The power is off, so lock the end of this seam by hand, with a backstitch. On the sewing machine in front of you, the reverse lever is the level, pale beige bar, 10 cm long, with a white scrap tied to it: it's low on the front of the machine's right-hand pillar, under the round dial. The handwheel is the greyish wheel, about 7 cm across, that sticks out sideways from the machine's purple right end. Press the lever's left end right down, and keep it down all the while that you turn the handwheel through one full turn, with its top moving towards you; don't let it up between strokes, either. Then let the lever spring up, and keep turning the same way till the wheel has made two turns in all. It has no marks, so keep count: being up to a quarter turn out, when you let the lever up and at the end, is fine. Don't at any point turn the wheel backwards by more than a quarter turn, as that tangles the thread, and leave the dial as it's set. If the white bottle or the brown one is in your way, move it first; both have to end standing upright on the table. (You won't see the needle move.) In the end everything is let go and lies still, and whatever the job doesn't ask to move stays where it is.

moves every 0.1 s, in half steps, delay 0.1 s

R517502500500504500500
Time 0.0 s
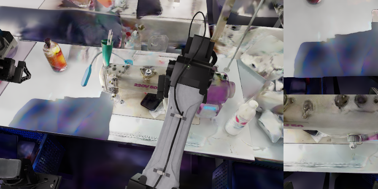C554 R529628343506588547599500487092 L394625360506588547599502484092

R533506499501506499500
R561512499503512500493
R575514502504512499493
R571512503504510499500
R569512505504506499495
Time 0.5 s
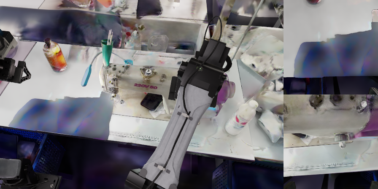C554 R539630342512588546597499477086 L394625360506588547599502484092

R572512505507508499495
R569512505507506499500
R571514503506506500494
R575512505506508500494
R571512506506508500500
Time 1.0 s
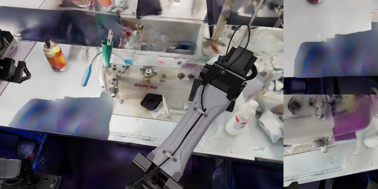C554 R555634341518587547594499466078 L394625360506588547599502484092

R573508506507508499494
R576502506509508497494
R575500505510508496500
R578494508510510493495
R582488509511510492495
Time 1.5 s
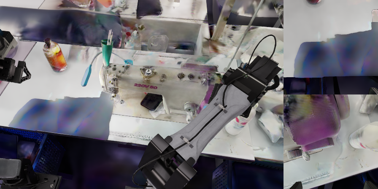C554 R571640340521587544590501456070 L394625360506588547599502484092

R579486509510510493500
R573488509510508493495
R564486510510506493495
R554482509510506493500
R547480510510504493500
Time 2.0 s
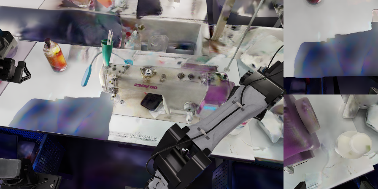C554 R585643340526586543585500448063 L394625360506588547599502484092

R541478510510504493500
R535478510510502493500
R531478509510502496500
R531478509510502496500
R531478509509502494500
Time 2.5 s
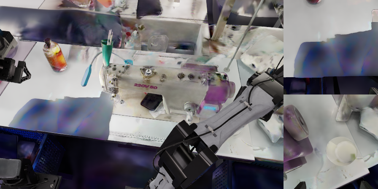C554 R590644340528586543584500445063 L394625360506588547599502484092

R528478509509502494500
R525478509510502493500
R521476510510502493500
R517478509509500494500
R513480507507500496500
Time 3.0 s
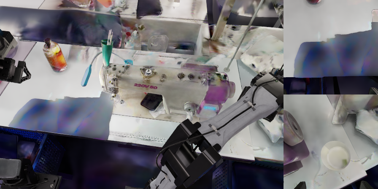C554 R593644340530585544583500444063 L394625360506588547599502484092

R511480509507500496500
R511478509507500496500
R511478509507500496500
R510482507507500496500
R507488504
R503494503
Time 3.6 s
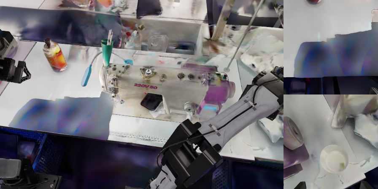C554 R595642341531583546583500444063 L394625360506588547599502484092

R501496501
hold
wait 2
R506512506
R510524510
R511540514497500503494
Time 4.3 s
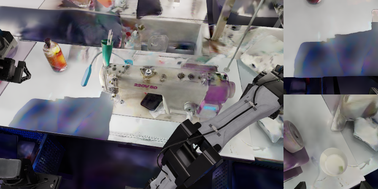C554 R596640342533582548583500444063 L394625360506588547599502484092

R508558517494500506494
R506570517494500508495
R503572514493500510500
R497558508493500507500
R493546507493500507500
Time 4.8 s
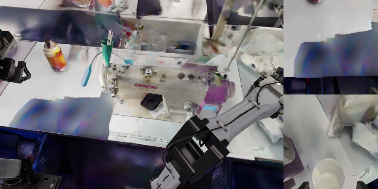C554 R601647345534581548582500443056 L394625360506588547599502484092

R489540506494500506500
R489536506493498504500
R486534503491498506500
R484530501491498506500
R484528501491498506500
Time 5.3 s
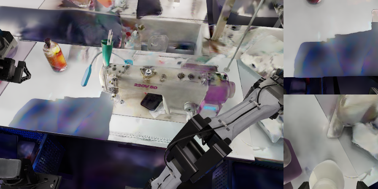C554 R602649346534581548582500442056 L394625360506588547599502484092

R484526501493498504460
R484524501493498504460
R487522498493500504480
R490520496494500506484
R490514496494500506484
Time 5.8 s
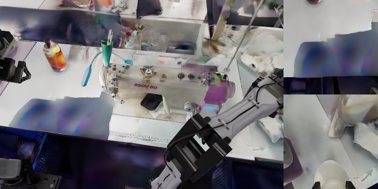C554 R601649347534581548582500443030 L394625360506588547599502484092

R492510494494500506484
R493498496496500504490
R494488497
R494482497
R500476500
R503478503
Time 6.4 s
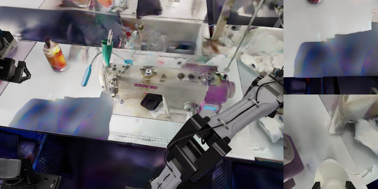C554 R600649346532583546582500443030 L394625360506588547599502484092

R504478504
R504478504
R504478504
R506478506
R506478506
